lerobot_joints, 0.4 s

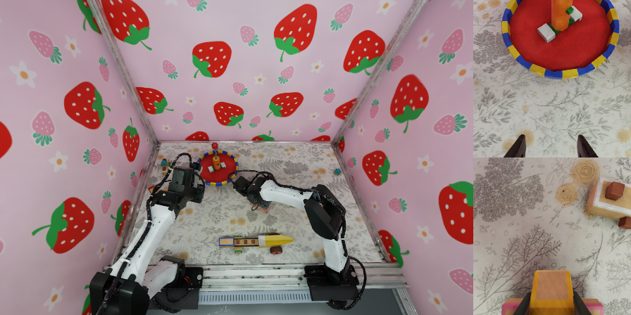R joints 49 118 85 -55 30 81, 317 -59 60, 40 -30 -87, -54 -84 4, 31. L joints -12 63 52 -39 1 2, 297 233 193, 62 -17 -77, -27 -96 0, 43. Camera -114 86 904, 63 -2 -78, -2 -100 2
{"right_j1.pos": 49.4, "right_j2.pos": 118.2, "right_j3.pos": 85.1, "right_j4.pos": -54.8, "right_j5.pos": 30.0, "right_j6.pos": 81.2, "right_grip.pos": 33, "left_j1.pos": -12.1, "left_j2.pos": 62.8, "left_j3.pos": 51.8, "left_j4.pos": -39.3, "left_j5.pos": 1.4, "left_j6.pos": 2.3, "left_grip.pos": 46}

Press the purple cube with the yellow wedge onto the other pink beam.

{"right_j1.pos": 51.3, "right_j2.pos": 117.4, "right_j3.pos": 80.8, "right_j4.pos": -49.2, "right_j5.pos": 32.1, "right_j6.pos": 80.5, "right_grip.pos": 0, "left_j1.pos": -12.1, "left_j2.pos": 62.8, "left_j3.pos": 51.8, "left_j4.pos": -39.3, "left_j5.pos": 1.4, "left_j6.pos": 2.3, "left_grip.pos": 47}
